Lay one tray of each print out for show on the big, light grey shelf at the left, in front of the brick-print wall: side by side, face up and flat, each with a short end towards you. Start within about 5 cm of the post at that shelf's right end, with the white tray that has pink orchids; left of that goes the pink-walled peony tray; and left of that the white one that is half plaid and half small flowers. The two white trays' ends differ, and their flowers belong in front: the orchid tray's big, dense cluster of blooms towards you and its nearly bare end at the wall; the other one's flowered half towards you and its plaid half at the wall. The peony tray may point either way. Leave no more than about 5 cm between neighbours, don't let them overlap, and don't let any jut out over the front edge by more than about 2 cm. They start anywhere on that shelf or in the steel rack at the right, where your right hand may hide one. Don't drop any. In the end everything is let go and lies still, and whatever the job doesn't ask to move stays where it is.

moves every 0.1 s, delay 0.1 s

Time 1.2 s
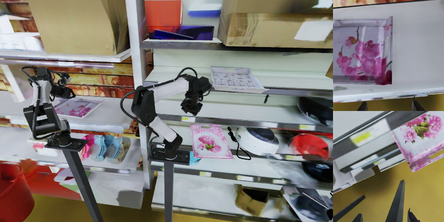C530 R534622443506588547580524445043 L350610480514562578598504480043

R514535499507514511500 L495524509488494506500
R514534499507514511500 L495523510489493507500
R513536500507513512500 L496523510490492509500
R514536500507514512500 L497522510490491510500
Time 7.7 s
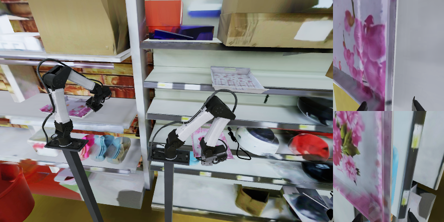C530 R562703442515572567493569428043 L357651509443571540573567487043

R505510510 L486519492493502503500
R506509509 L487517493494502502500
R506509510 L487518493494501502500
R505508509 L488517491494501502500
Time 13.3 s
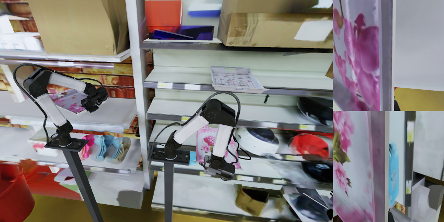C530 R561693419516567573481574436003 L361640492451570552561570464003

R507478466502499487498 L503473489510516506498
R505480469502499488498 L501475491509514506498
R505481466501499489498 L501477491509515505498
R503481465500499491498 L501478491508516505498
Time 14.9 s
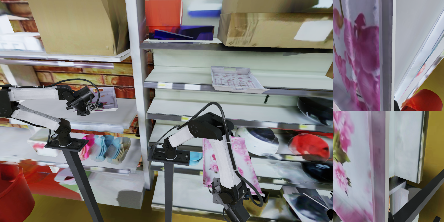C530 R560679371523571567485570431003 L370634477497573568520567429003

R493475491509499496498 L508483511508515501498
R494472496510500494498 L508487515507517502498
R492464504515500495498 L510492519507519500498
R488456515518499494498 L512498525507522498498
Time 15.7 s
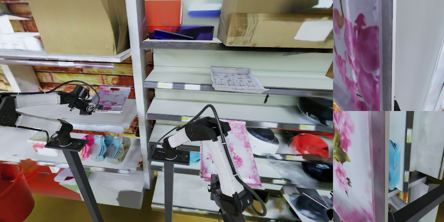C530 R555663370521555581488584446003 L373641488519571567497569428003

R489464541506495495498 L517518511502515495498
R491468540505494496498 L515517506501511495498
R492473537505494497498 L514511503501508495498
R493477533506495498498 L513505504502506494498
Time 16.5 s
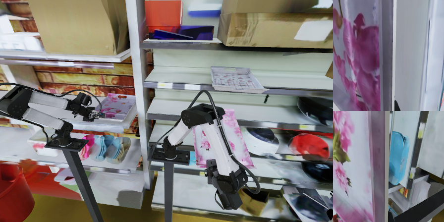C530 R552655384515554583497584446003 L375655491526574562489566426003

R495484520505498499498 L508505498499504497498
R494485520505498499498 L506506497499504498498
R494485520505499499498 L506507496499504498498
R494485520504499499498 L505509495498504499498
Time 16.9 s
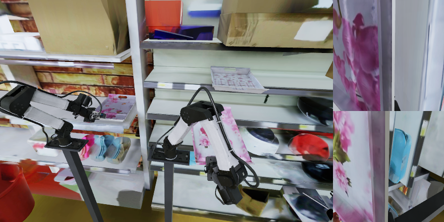C530 R551654387513554583499584446003 L376657491528574561490566425003

R494486519504499499498 L504509495498504499498
R495487516505499499498 L503507495498504500498
R495488514506500500498 L503506494499504501498
R495488513506501500498 L502506494499504501498
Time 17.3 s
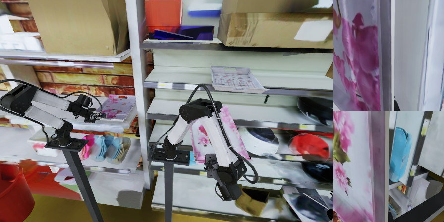C530 R551653389511555583500583445003 L376658492529574561491566425003

R495488513506501500498 L502506494499504501498
R495488513506501500498 L502506495499504501498
R496488512505501500498 L502506494499504501498
R496488512505501500498 L502506494498504501498
R496488512505501500498 L502506494498504501498
R495488512505501500498 L502506494498504501498
R495488512505501500498 L502505494499504501498
R497489510505501500498 L503506494499504501498
R497490509505501500498 L502506494498504501498
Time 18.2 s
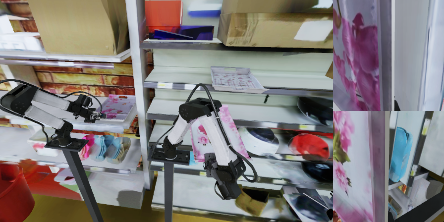C530 R550652389512555583500583445003 L376658492529573561491566425003

R497490509505500500498 L501506495498504501498
R497490509505500500498 L502505495499504501498
R497490509505500500498 L502505495499504501498
R497491509505501500498 L502505495499504501498
R497491509505501500498 L502505494499504501498
R498493507504501499498 L502505495499504501498
R498493506503500499498 L502506494499504501498
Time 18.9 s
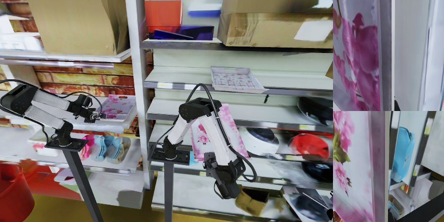C530 R550652390512554584500584446003 L376658492529573561491566425003

R498493506503500499498 L502506494498504501498
R498493506503500499498 L502506494498504501498
R498494506503500500498 L502506494499504501498
R498494505 L502505495499504501498
R498494506503500500498 L502506494499504501498
R498494505 L502506494498504501498
R498493506504500499498 L504502496499504499522
R498491507504501499498 L507499498500505498522
R498491508504501499498 L510495499500504496533
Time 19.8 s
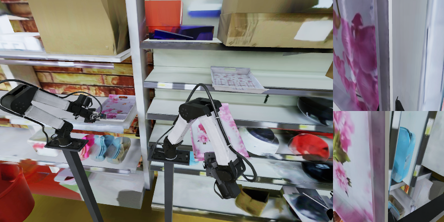C530 R550651391512553584500585447003 L376658492529574561490566426017

R498490508505501499498 L512492501500504493519
R499486517503497499498 L509484497500503493509
R501483526501493498498 L507478492500503493500
R500481537500488497498 L504468490502503493500
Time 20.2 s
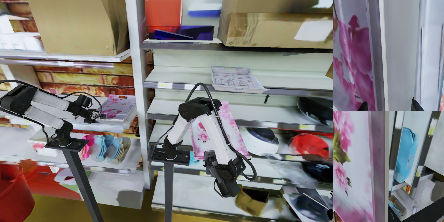C530 R550649393511552585502585447003 L376658490530575559488564425042

R497480543500487498498 L504459492504502492500
R495483540501489499498 L505459494505502492500
R492485539502488499498 L505462496502500490500
R489486540503487499498 L505466496497497489500
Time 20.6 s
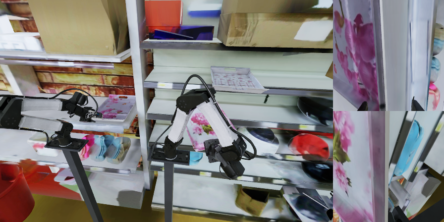C530 R551645405498556583516582445003 L374651485530575559488565425042

R489487537503489500498 L506470497495497489500
R487488536503488500498 L508470498493493485515
R486490536503487500498 L507471497490490482515
R483491536503486500498 L507471496487487479507
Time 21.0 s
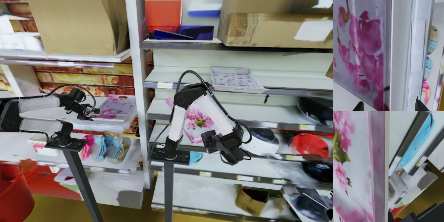C530 R548642416484557581528581449003 L372646482530578555496559419053

R482492534503485500498 L508472496486486478500
R483493531503485500498 L510473496486486478500
R483493529503485500498 L510474496485486478500
R483494527503485500498 L510474496485485478500
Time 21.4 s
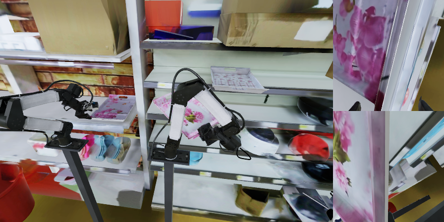C530 R543641426469557576540580456003 L370642480532582548516545412057

R482494525504484500498 L510474496486485478500
R481495523504482501498 L511473496486485478500
R481495522504481501498 L511473496486485478500
R479496519504479501498 L511473497487485478500
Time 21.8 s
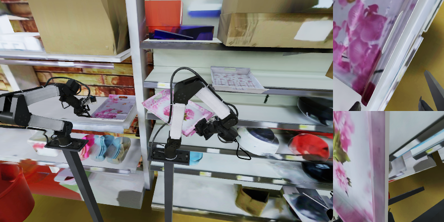C530 R538640434454558567550580466003 L370638477536585539536526410057

R480498517504478501498 L511474497487485479500
R476498516504478502498 L511474497487486479500
R472499516503477502498 L511474497487486480500
R466497516501480502498 L511474498489486481500
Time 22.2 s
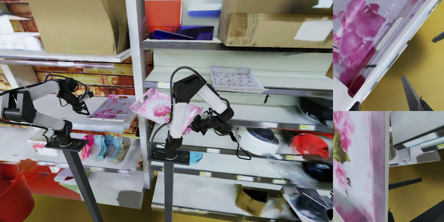C530 R531640440438556555558580483003 L370635474542585531553505415057

R461496514500483503498 L512474499490487481500
R464496510499489503498 L511476500492489483500
R464493511498495502498 L510477500492489484500
R463491513497499502498 L509477499492489484500
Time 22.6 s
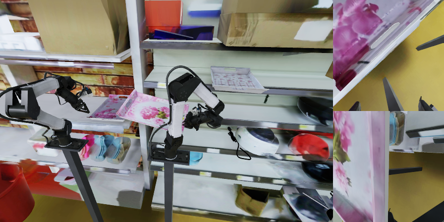C530 R520640444428557540561579496003 L371632472547584526564488424057

R463489514496502503498 L509477500492489485500
R462486514495504505498 L509477500491488484500
R461484515494505505498 L509476500490488484500
R467485514495506506498 L509477501492489485500
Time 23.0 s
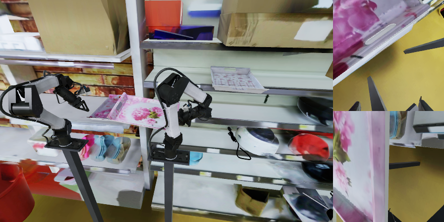C530 R506637448429563531566575499003 L371628469553582521571471436057

R466484512494507506498 L509477501492488485500
R463483512492508505498 L508476500491487484500
R460480510492507504498 L508475500489485484500
R460479508492508504498 L509474501489485483500
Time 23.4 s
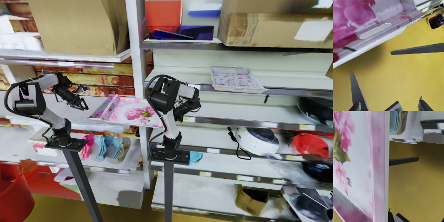C530 R497634449431567527569572497003 L372626468557580518575459447057

R462481507491509504498 L510474501489485483500
R466483506492510503498 L510475501489485483500
R477486505493510504498 L509478503493488486500
R481488505494510502498 L509479503495489487500
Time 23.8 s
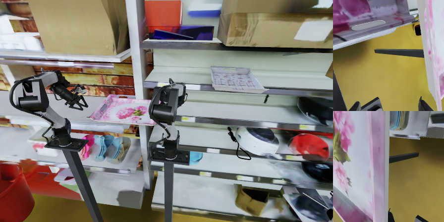C530 R485630449434571524572569493003 L373622466563576514575444466057

R482490506496508501498 L509480502495490488500
R482489506499506500498 L510480502494491488500
R486489507500506500498 L509481503496492490500
R489490508501505500498 L510483503496492490500
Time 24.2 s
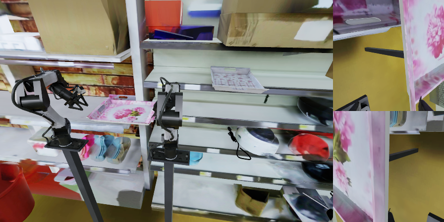C530 R479629448437574522573566486003 L374620464567573512574437477057

R490490509502505500498 L511485502495491491500
R494489510504504500498 L510486503496492492500
R496489510505503501498 L511489503499494493500
R498489511506502502498 L513491504501497493500
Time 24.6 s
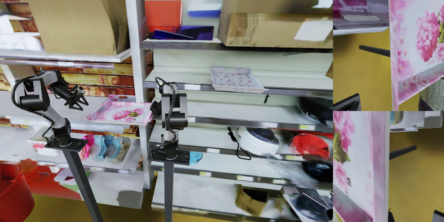C530 R477629448439577521574564481003 L375620464568572512573433486057

R498489511506501502498 L514493503502498493500
R498488511507500502498 L513496501501498493500
R498488511507500502498 L511495500500498494500
R498488511507500502498 L510493499499498494500
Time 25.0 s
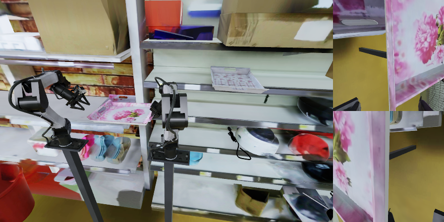C530 R477629448440577521574563479003 L377620465568572514573434484057

R498488511507500502498 L509493499499498494500
R498488511507500502498 L508493500500498494500
R498488511507500502498 L507493500501499494500
R498489510506500502498 L507493499501499494500
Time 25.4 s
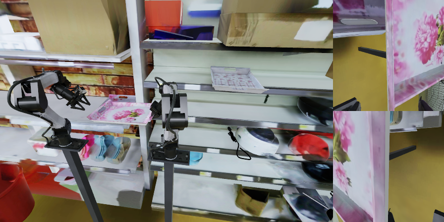C530 R477629448440577522574564480003 L377620465568572513573433486057

R498490507505500502498 L507493499501499494500
R498490505504500502498 L508493499501499494500
R498491505504500502498 L508493499501499494500
R498491505504500502498 L508493499500499494500
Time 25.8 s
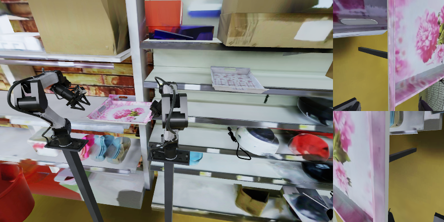C530 R477629449440577523574564481003 L377620465568572513573433486057

R497491505504500502498 L507493500500499494500
R497491504503499502498 L507493500500499494500
R498492504503500502498 L507493500500499494500
R498492504503500501498 L507493500500499494500
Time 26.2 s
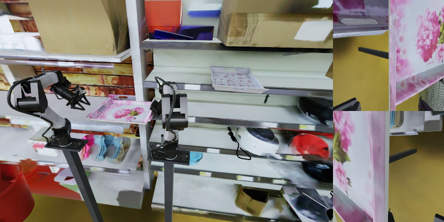C530 R477629449440576524574564481003 L377620465568572514573433486057

R498492504503499501498 L507493500500499494500
R498492504503500501498 L507494500500499495500
R498492504503500501498 L506494500500499495500
R498492504503500501498 L505495500500499496500
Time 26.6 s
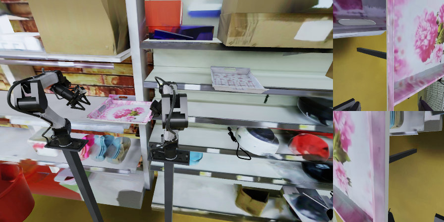C530 R477629449440576524574564481003 L378620465569571514572432486057

R498492504503499501498 L505495500501500496500
R498492504503499501498 L505495500501500496500
R498492504503499501498 L505495500501500496500
R499492504503499501498 L505495500500499496500
R498493504503499501498 L505495500500499496500
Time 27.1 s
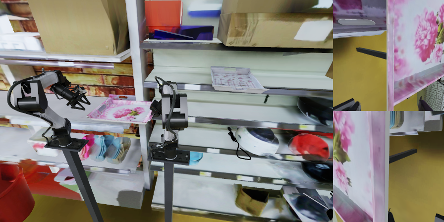C530 R477629449440576524574565480003 L378619465569571514572432486057

R498493504503499501498 L504496500500500496500
R499493504503499501498 L504496500501500497500
R499493503503499501498 L504497500
R498493504503499501498 L503497499
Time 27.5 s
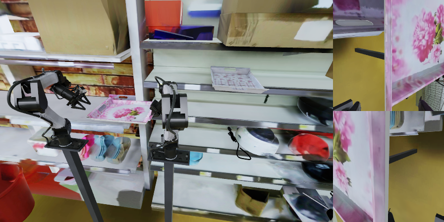C530 R477628450440576524574565481003 L378619465570570514571431486057

R498493504503499501498 L503497499
R499495502 L511507503499500497500
R499497501501500501498 L518517505498501497500
R499497501 L516514501495499497500
R499497502 L516512498494497497500
R499497502 L516511500496497497500
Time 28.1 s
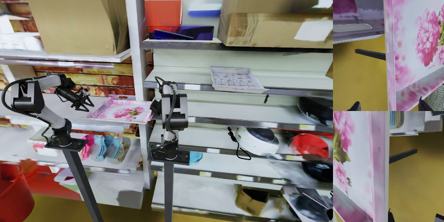C530 R477628450440576524574565481003 L382624467571569513570431482057

R499497502 L516512499495497497500
R499497502 L511509498494497498500
R499497502 L509507498495497499500
R499497501 L509506499497497499500
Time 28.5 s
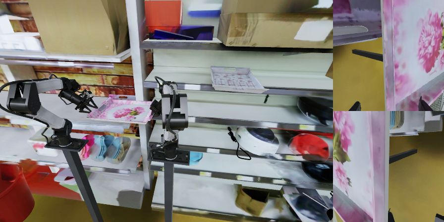C530 R477628450440576524574565481003 L387628468572568512569430484057

R499498501 L508507499497497500500
R499498501 L506507498497497500500
R499498501 L505507499497498501500
R499498501 L505506499
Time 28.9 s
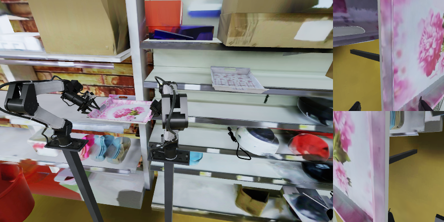C530 R477628450440576524574565481003 L389630468573568511569429485057

R499498501 L505506500
R499498501 L503505500
R499498501 L501503499
R500498501 L500502499499498500460
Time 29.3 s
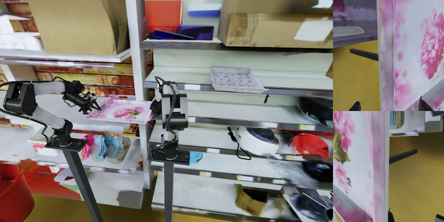C530 R476628450440576524574565481003 L391631468573568511569429486057

L500502500500498500460
L500501500500499500465
L500500500500499500483
hold
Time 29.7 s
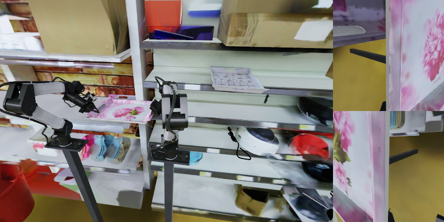C530 R476628450439576524573565481003 L391632468572568511569429487003

hold
hold
hold
hold
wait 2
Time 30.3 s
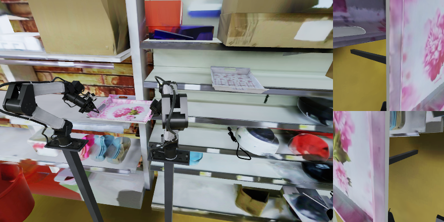C530 R476628450439575525574565481003 L391632468572568512569429486003

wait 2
R503505498498500497498 L504494499500501497498
R507511497496502494498 L507488499501502495498
R511516496495503491524 L509483499502503492498
R515522495493504488524 L512478498503504489498
R516523494493505488540 L512478499504504489498
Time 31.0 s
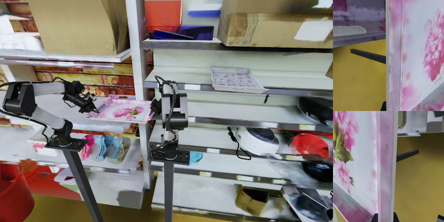C530 R476627450438575525573566482018 L391632468571569512570430487003

R518527494492505487532 L513476498504506488498
R518527494492505487518 L514476497504506488498
R518527494493505487500 L514476498505506488498
R518526494493505487500 L514476498505506488498
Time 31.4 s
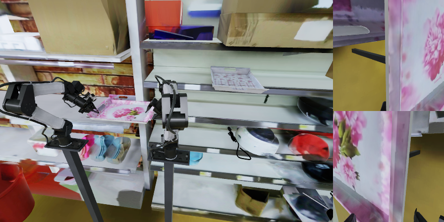C530 R475626450438574525573567483057 L390632468571570512571430489003

R518527494492505487500 L513476498505506488498
R518527494492505487500 L513476498505506488498
R525517490492505487500 L513475498505506488498
R532507486491505487500 L513474498505506488498
R539497486492505487500 L510472499505506487498
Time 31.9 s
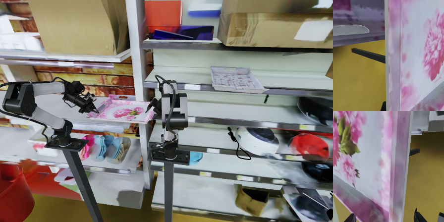C530 R476625449438575523573566482057 L391632468571570512571430489003

R542493487494504487500 L506470501505506485498
R536501489494502487500 L507469502506507485498
R533508492495503486500 L498469510509506484498
R532512492493506486500 L489469514511506483498
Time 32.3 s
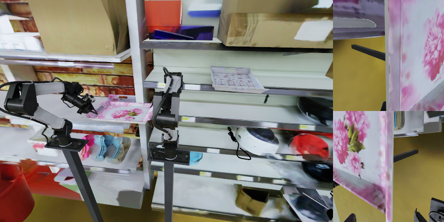C530 R484616447440575527573566480057 L388634467570571510571430494003

R534512493492510485486 L480469521515505484498
R534513493491511485486 L477469526521505484498
R530518491489510486493 L489468524523507485498
R530519490488511485500 L488471524524506486498
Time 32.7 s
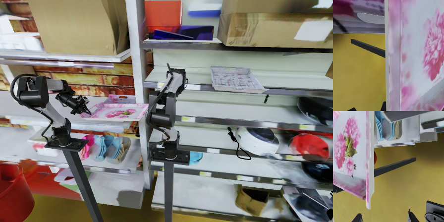C530 R489611449444575535573565479043 L377635468571570509570429501003

R532519490488512485500 L482473522522503486498
R532519490487513485500 L481475523520501487498
R533519490487514486500 L477478524521500489498
R534518490487515486500 L472481522521499491498
